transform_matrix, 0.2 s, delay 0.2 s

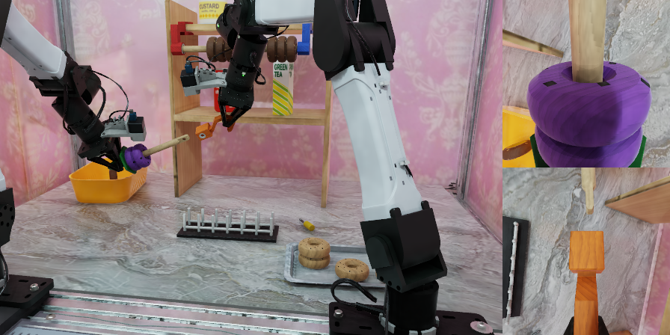R 378 8 229, 37 35 -86, 89 15 44, 13. L 385 266 120, 47 -33 -82, -88 -18 -43, 20. Camera -508 -185 358, 96 15 -25, 16 -99 0
right matrix: -0.286 0.885 0.366 0.378 0.925 0.155 0.348 0.008 0.252 0.438 -0.863 0.229; gripper: 0.013
left matrix: 0.008 -0.884 0.468 0.385 -0.926 -0.183 -0.329 0.266 0.376 -0.431 -0.820 0.120; gripper: 0.020

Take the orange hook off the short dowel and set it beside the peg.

right matrix: -0.293 0.882 0.368 0.377 0.923 0.159 0.351 0.008 0.251 0.443 -0.861 0.231; gripper: 0.000
left matrix: 0.007 -0.884 0.468 0.385 -0.926 -0.182 -0.332 0.266 0.378 -0.431 -0.819 0.121; gripper: 0.008
